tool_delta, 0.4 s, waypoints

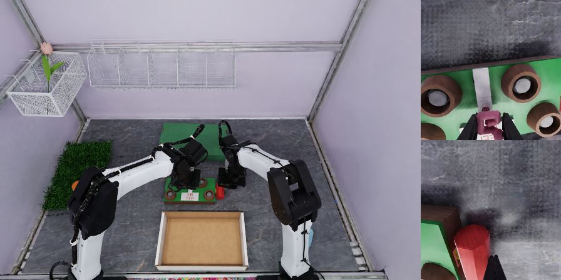R 62 835 462, -21 98 -2, 98 21 -5, 0. L -73 805 458, 13 97 20, 99 -11 -12, 25. Camera 864, 0 76 65, 100 0 0

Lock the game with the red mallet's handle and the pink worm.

R499488503504500498500 L499503519497501501494
